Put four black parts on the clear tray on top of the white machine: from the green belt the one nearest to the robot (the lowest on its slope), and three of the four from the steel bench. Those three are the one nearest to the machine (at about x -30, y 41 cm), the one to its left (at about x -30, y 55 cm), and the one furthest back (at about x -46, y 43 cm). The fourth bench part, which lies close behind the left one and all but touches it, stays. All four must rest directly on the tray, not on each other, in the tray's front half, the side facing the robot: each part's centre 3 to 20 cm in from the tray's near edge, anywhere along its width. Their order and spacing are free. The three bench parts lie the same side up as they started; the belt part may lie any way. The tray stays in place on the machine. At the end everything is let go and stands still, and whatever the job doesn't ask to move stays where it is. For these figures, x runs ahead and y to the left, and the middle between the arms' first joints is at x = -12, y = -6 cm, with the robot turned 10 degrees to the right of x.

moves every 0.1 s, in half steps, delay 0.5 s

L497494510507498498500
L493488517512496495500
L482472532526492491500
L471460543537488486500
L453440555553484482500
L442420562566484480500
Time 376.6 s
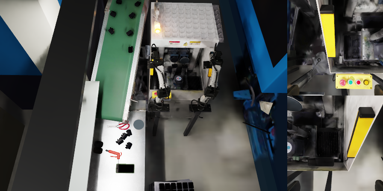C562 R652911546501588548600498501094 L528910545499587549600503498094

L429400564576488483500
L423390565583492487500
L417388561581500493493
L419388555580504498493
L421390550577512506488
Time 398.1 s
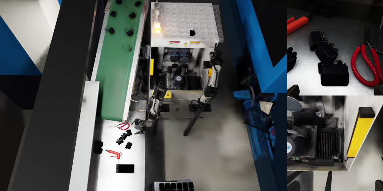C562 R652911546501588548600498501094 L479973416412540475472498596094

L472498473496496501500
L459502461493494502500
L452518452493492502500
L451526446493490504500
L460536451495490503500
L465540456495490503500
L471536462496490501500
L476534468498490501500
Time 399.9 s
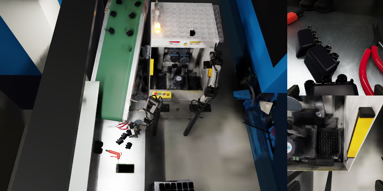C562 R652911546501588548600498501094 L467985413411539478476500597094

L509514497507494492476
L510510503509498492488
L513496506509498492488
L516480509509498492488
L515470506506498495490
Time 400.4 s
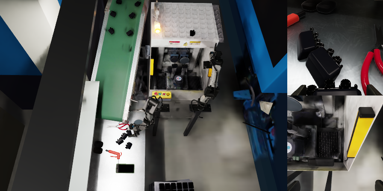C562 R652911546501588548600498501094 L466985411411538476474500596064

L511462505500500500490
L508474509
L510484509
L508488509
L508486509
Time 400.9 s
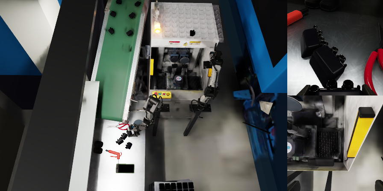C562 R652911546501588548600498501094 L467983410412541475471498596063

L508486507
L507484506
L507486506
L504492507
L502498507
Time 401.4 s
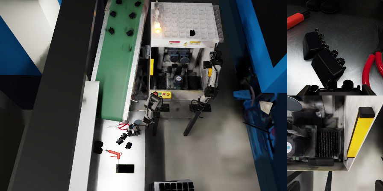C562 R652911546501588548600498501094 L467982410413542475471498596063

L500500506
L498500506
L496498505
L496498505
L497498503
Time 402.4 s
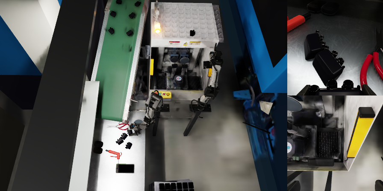C562 R652911546501588548600498501094 L468980411412541475472498596063

L519478491507494498490
L530466484507488498490
L539442480506484500490
L545428482508482500490
L543416494511482499490
L541412504513484500490
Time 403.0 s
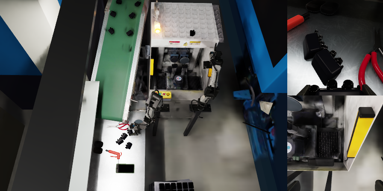C562 R652911546501588548600498501094 L469979411413542475471497596063

L525406520515488500490
L515398525513492500490
L497392547511500499490
L485392566511504499490
L469396591509514497490
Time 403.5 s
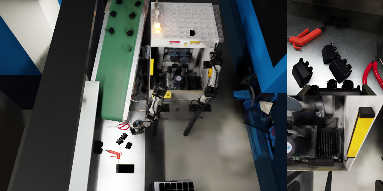C562 R652911546501588548600498501094 L477961409414538465463500593063

L462400601509518497490
L460406609508522494490
L460410615506524493490
L464416621504526493490
L468416622504528495490
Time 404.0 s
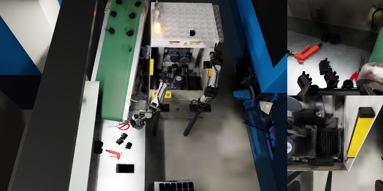C562 R652911546501588548600498501094 L476938418411534468467502594063

L478420623504528495490
L485422623502530494490
L496422626501530496490
L504422626501532498490
L516424623501532498490
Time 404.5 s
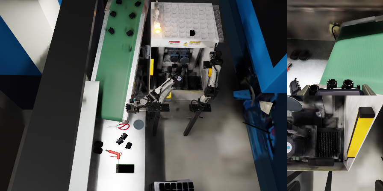C562 R652911546501588548600498501094 L466918446406533494495503600063

L521426621501532498490
L528426619502532499490
L532426618502532501490
L535432615502532499490
L538432611502532499490
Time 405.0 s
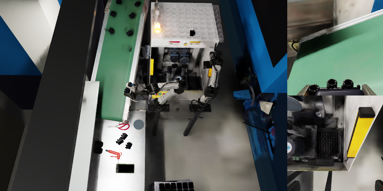C562 R652911546501588548600498501094 L465901481410532530533505594063

L547430608504532501490
L552426605505532504490
L564424602507532504490
L567420599509532505490
L575418593511532505490
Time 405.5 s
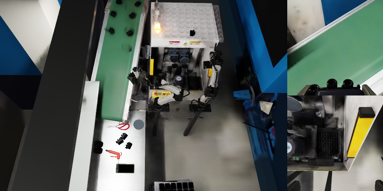C562 R652911546501588548600498501094 L476886511426529561565506576063

L580416588511530505490
L588416584513530504490
L593414582514530502490
L596416578516528501490
L598416577517528499490
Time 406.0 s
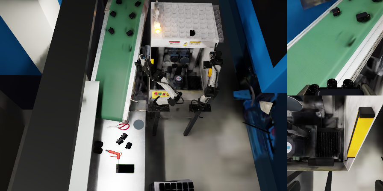C562 R652911546501588548600498501094 L495872536453524585588508547063

L602420580518528497490
L604420585516526494490
L612422587519524491490
L615426592520522489490
L617438597518518489490
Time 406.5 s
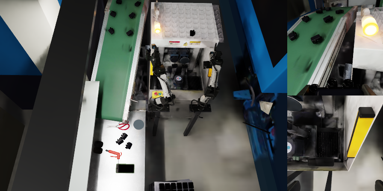C562 R652911546501588548600498501094 L521857554485517597599509514063

L618438603520516487490
L623448605521514485490
L625456606522512483490
L626466602522510482490
L626472602522508482490
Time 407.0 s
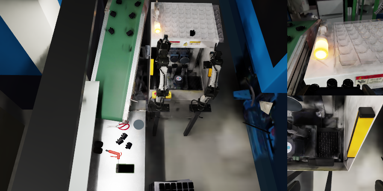C562 R652911546501588548600498501094 L550847571515512598599507485063

L600490598518502482490
L576504597515498484490
L536526577503492488490
L512536558496488493490
L500526535493488496490
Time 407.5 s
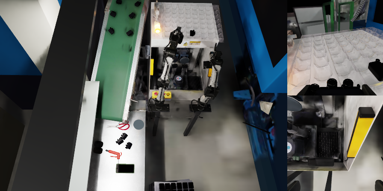C562 R652911546501588548600498501094 L581846590534505594594505466063

L495522524493488496490
L496524522490488497490
L495528524490488497490
L495524524492488498490
L497520524495488496490
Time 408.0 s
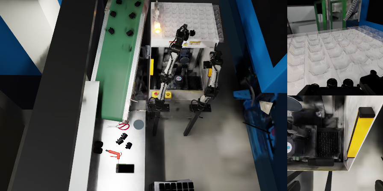C562 R652911546501588548600498501094 L592854602537507592593503462063

L497514524497488495490
L497512524497488495490
L497512524497488495490
L497512524497488495490
L496510520499490496490
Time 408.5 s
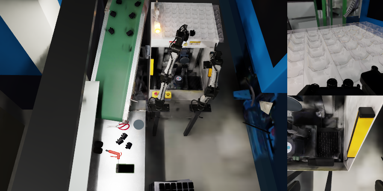C562 R652911546501588548600498501094 L592856602537511592593503462063

L497504510499494498490
L497494503
L500492500
hold
hold
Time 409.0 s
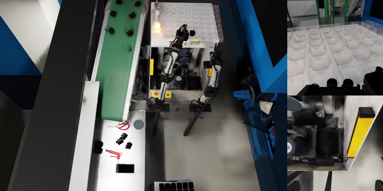C562 R652911546501588548600498501094 L592859604534513593594501466063

hold
hold
hold
hold
hold
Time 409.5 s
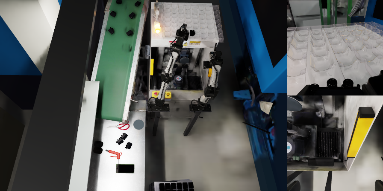C562 R652911546501588548600498501094 L591858605532512594595500468063

hold
hold
hold
hold
hold
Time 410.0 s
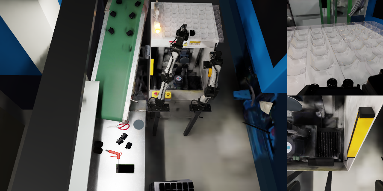C562 R652911546501588548600498501094 L591858605532512594595500468063

hold
L500500500502500501514
L500500500502500501511
L498500499500500500508
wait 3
L497486497507500498500
L497474495509500497500
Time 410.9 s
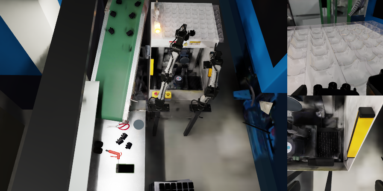C562 R652911546501588548600498501094 L591858605532512594595500468074

L489452474514500496500
L481422451518500495500
L448420416509496497500
L417422384502492499500
L378444364492484500500
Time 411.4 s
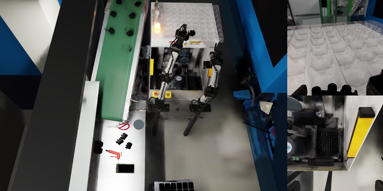C562 R652911546501588548600498501094 L592860606532513594595500468074

L351470362485476502500
L339508375479470502500
L345540390473468500500
L355570399467464499500
L357578404465462498500
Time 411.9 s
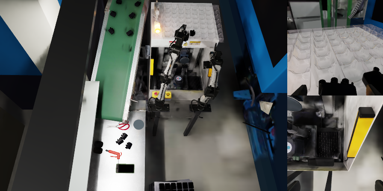C562 R652911546501588548600498501094 L585850594531510595595500469074

L362584403466458496500
L360586402468456495500
L364592402469452491500
L368594405470450489500
L375594407472448488500
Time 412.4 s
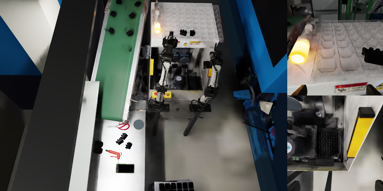C562 R652911546501588548600498501094 L553852571509521597600499491074

L379594410473448486500
L385594408475446484500
L390592405478446483500
L400590400480444482500
L404586395483444480500
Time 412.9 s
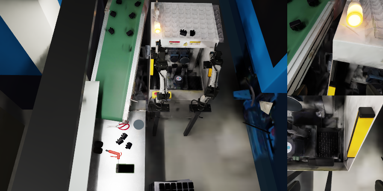C562 R652911546501588548600498501094 L523868554478537590597497525074

L414582389487444480500
L419580384489442480500
L433578380494442479500
L440574378496442480500
L448568374499440483500
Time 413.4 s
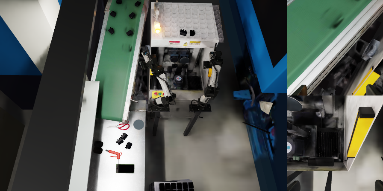C562 R652911546501588548600498501094 L497885536448551569578496562074

L454564374502440486500
L461558372507440492500
L461550370509440497500
L466542369510440503504
L467536371510440507500
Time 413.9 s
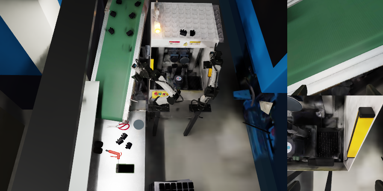C562 R652911546501588548600498501094 L479902510431562536543495590074

L470534370511440512500
L471532366511440514500
L477528360509440517500
L480526356506442521500
L485526354506444523500
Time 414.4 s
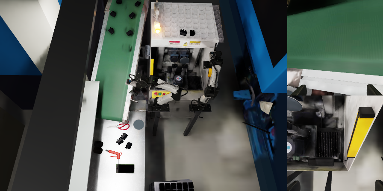C562 R652911546501588548600498501094 L472914483426567506503494600076

L490526351504446522500
L495528346503448524500
L502532346501450525500
L510534347496452526500
L514534348494454527500
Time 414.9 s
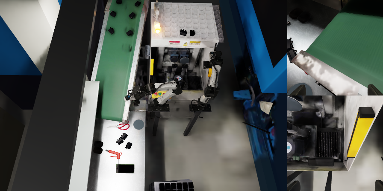C562 R652911546501588548600498501094 L469925449428563471456490589077

L516536355492458527500
L519540359490460528500
L515544377486466525500
L512546389484470525500
L504548407483476522500
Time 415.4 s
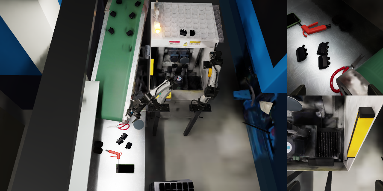C562 R652911546501588548600498501094 L473937417440558446426485566077

L501550419483478522500
L494556442484482518500
L490556455485484516500
L490550472488488513500
L488542484489490509500
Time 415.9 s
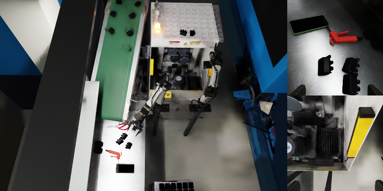C562 R652911546501588548600498501094 L478954395449553432414480548077

L492528493492494506500
L494522500497496503500
L499510498497494503500
L503506497499494502500
L505506497
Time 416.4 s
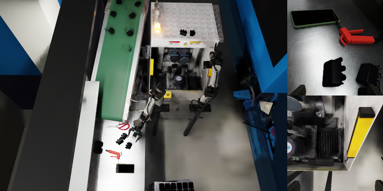C562 R652911546501588548600498501094 L477971389452550428412477543077

L507508498
L507508498
L507508498
L504508499
L504508499
